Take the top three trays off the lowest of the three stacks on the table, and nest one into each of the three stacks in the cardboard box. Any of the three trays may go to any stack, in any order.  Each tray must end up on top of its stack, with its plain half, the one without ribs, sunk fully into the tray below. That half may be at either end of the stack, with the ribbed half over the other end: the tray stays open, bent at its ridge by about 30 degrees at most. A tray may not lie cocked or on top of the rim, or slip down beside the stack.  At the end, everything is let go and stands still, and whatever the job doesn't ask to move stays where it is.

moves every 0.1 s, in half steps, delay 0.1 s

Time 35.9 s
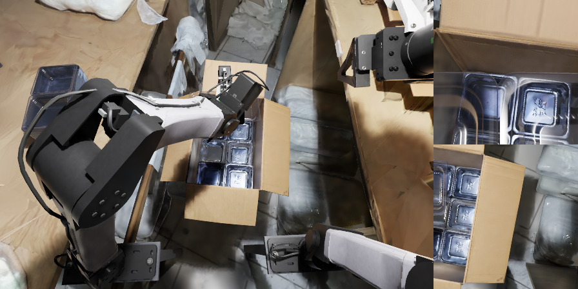C566 R566575316497589545600501503092 L511643343506576565600495496028

L514548485492514500490
L506550485490508500490
L502552484490506500490
L502552484488506499490
L500554482487506501490
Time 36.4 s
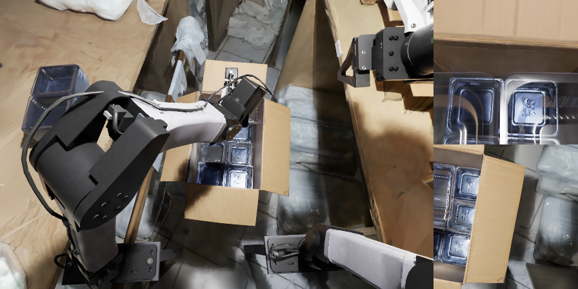C566 R566575316497589545600501503092 L514643343510574566599495490028

L498548483487506501490
L499530487492504500490
L501510496
hold
L499496504
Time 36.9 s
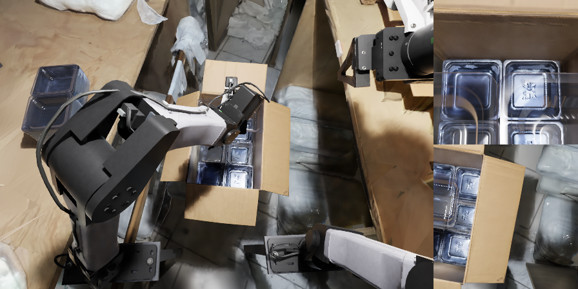C566 R566575316497589545600501503092 L514649340512578562599495487028

L498498501
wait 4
L500514510
L501532521
L504556534
L508568547
L513548552505498497490
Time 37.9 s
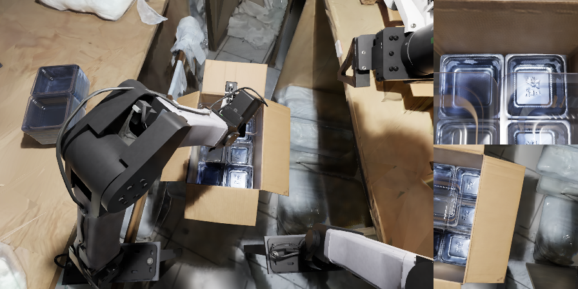C566 R566575316497589545600501503092 L514657341510580560599497487028

L521538560508500494490
L526536566510500492490
L526542566508500492490
L518554562506500493490
L518556562506502493490
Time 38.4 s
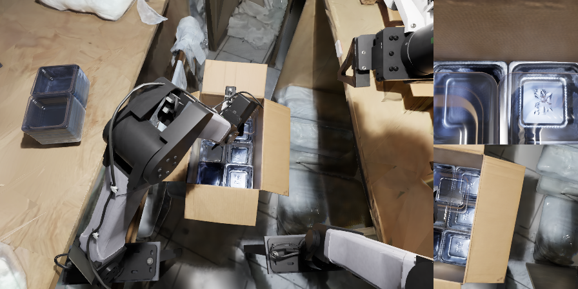C566 R566575316497589545600501503092 L515671349509580560599497488028

L519548558506502493490
L518552554506502493490
L518556547506500493490
L517564543506500493490
L512568536505500495490
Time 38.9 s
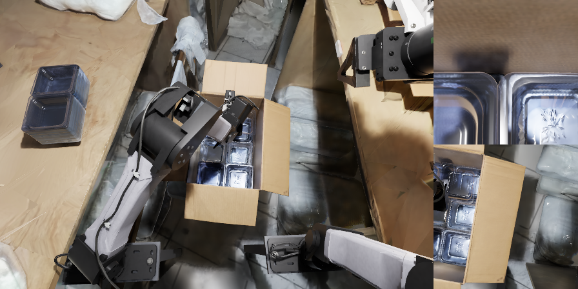C566 R566575316497589545600501503092 L516685356510579560599497488028

L510558529505500495490
L512546527505500495490
L513536526508500494490
L513534526508500494490
L510534521505500495490
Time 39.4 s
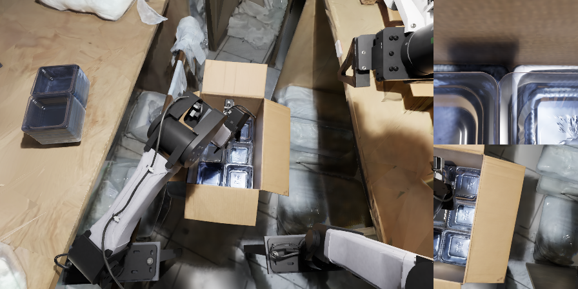C566 R566575316497589545600501503092 L516699358510579560599497488028

L508532520505500495490
L508524520505500495490
L508514518
L507516516
L505516513
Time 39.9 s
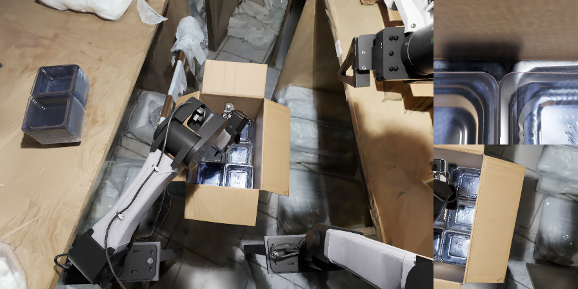C566 R566575316497589545600501503092 L517705359511578561599496487028

L503518513
L502520511
L502522509
L501520506
L499518504
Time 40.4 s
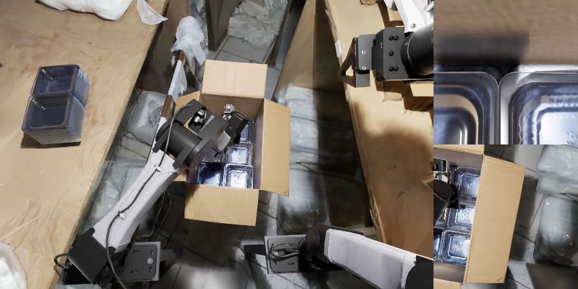C566 R566575316497589545600501503092 L517707360512577563599495487028

L498516501
L498516501
L498516501
L498516501
L496514501
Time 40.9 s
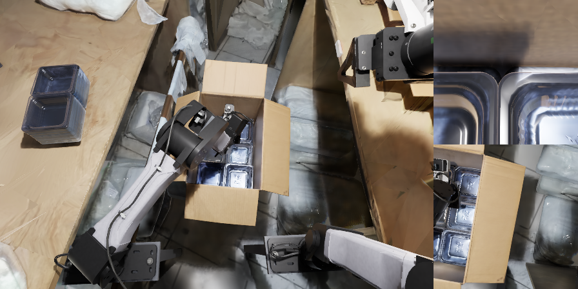C566 R566575316497589545600501503092 L518708360512577563599495487028

L496512499
L496512499
L496512499
L496512499
L496512499
L496512499
L496512499
L496512499
L496512499
L496510499
L496516499496498501529
L496520499496500501529
L494524499496498501525
L495520497
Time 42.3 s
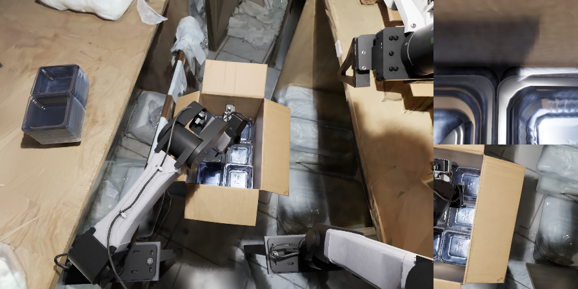C566 R566575316497589545600501503092 L518709361513577563599494487055

L493518496
L491518494
L488518489
L488518489
L491500488495500503500
L491482486
L490452479498500501500
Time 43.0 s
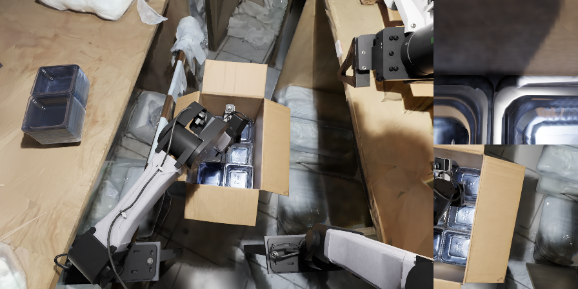C566 R566575316497589545600501503092 L519709362513576564599494487055

L489420475
L497386477500502498500
L513358489505502495500
L524334493511502490500
L529324490513504489500
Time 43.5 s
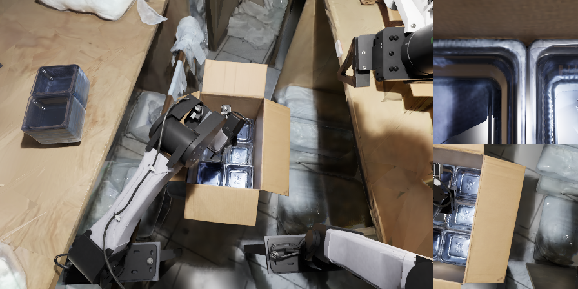C566 R566575316497589545600501503092 L513700355510579560599497487055

L530322476511504490500
L527328463510504492500
L519334453508504492500
L507340444508502492500
L494346437508500494500
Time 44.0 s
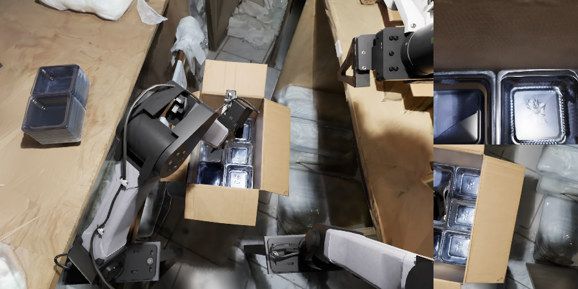C566 R566575316497589545600501503092 L517673350516576563598493483055

L487352433508500494500
L490390453507498496500
L494428474507496497500
L494464488504496499500
L491478488
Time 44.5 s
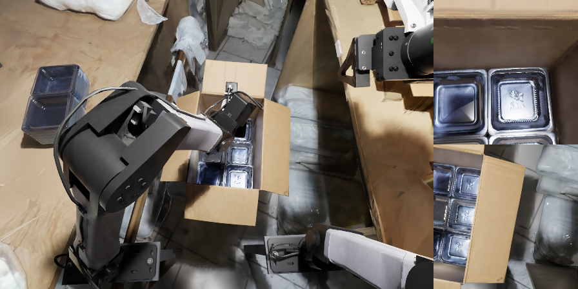C566 R566575316497589545600501503092 L516654342520574565598490481055

L492474490
L494472492504496499500
L499468496507496497500
L504468501507498496500
L503478503505498497500
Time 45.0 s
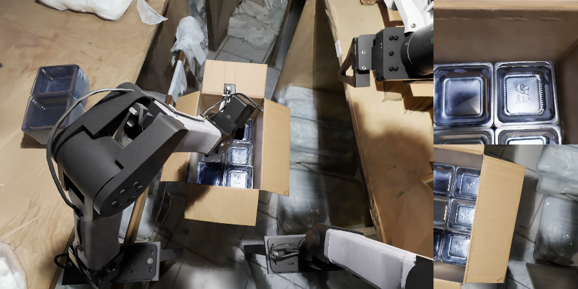C566 R566575316497589545600501503092 L515653340518574565598491482055

L500492502
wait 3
L497502503
L487498511498494500500
L471490526495486497500
L453480543493476496500
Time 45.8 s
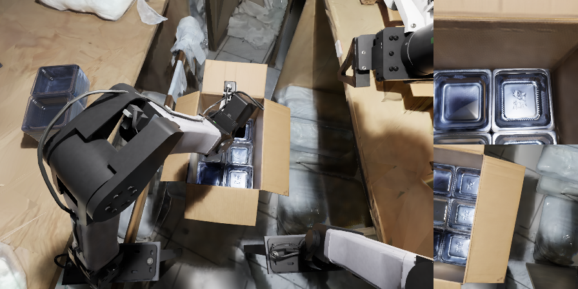C566 R566575316497589545600501503092 L515651340518573566598491484055

L434464565492466492500
L417444581491456488500
L399432583489450485500
L382428575487444485500
L364426565484440482500
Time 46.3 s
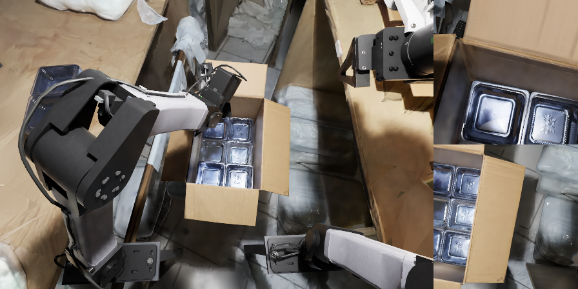C566 R566575316497589545600501503092 L499645352505576564599486509055

L349424551482434481500
L335420538480430481500
L327414519480428479500
L322410498481426477500
L321410475481426477500
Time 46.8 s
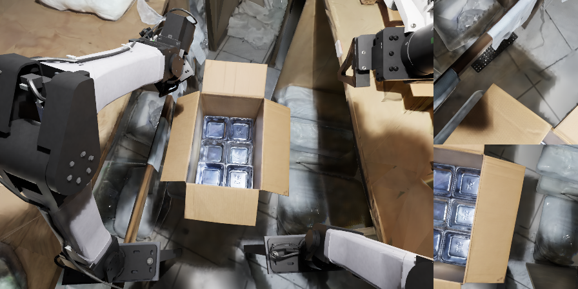C566 R566575316497589545600501503092 L467629365484581557582479553055

L326408455481426475500
L334410437481426475500
L346414419481428475500
L362418404483430476500
L379422394485434476500
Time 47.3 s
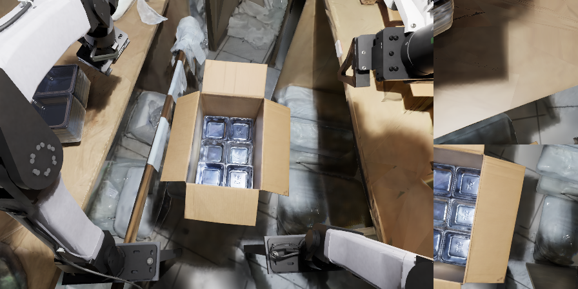C566 R566575316497589545600501503092 L431610360469586540543475587055

L398428390487438476500
L416434394488444479500
L435444401488452481500
L452454413490460483500
L468466427491470484500
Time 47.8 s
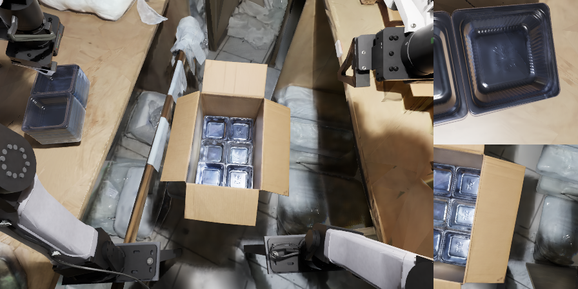C566 R566575316497589545600501503092 L409596344464590524505476597055

L484476445493478486500
L496486464494488488500
L505490481498494491500
L505492487498498491500
L504492491500498492500
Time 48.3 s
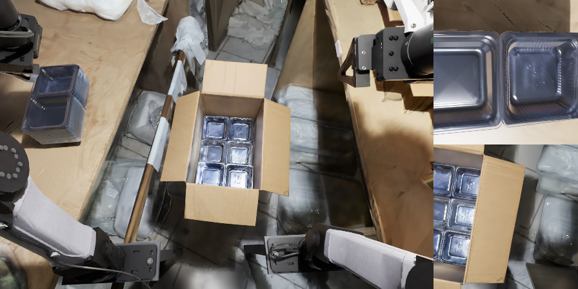C566 R566575316497589545600501503092 L405593337465592518493479597055

L504492491499500494500
L502490492501500494500
L501492494
L501494494
L501496496
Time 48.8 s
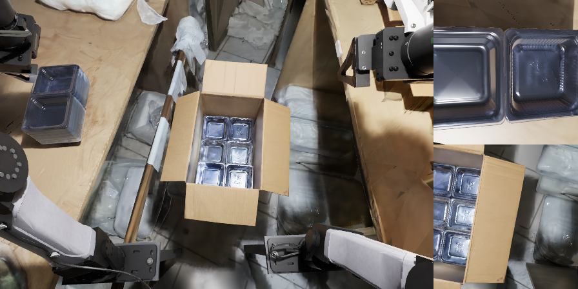C566 R566575316497589545600501503092 L406593336467593517492479597055

hold
hold
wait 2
L492516508497500497500
L485532513493500496500
L472556522487502493500
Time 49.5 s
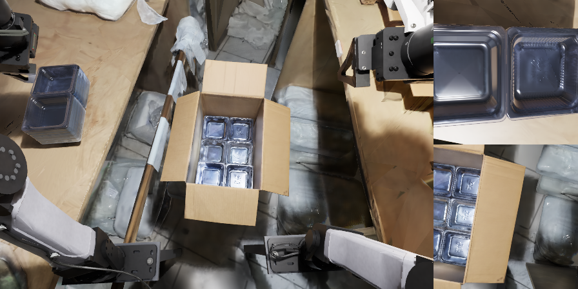C566 R566575316497589545600501503092 L405592335468593518491478597055

L467586529482504490500
L472588531482506490500
L472596531482506488500
L472594532485506486500
L470592532487506487500
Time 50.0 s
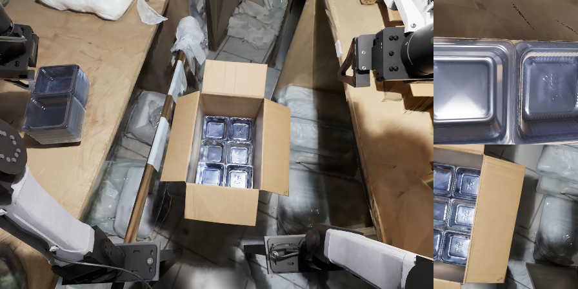C566 R566575316497589545600501503092 L400601337473596510489486598055

L470598530486506489500
L477592528488506489500
L486574525490506491500
L489574520490506491500
L492572519489506493500
